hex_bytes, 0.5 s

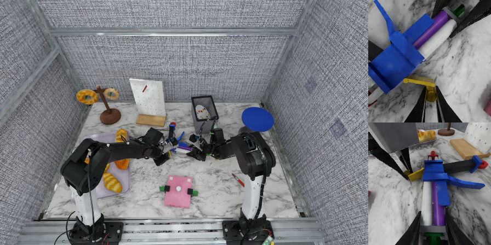R 29 857 499, -83 50 24, 28 0 96, 41. L -89 858 461, 44 86 26, 49 1 -87, 16. Camera 878, 0 78 63, 100 0 0

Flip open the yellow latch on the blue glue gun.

8018167F47FC8037EBFFF7BC7107BB745818931FFF
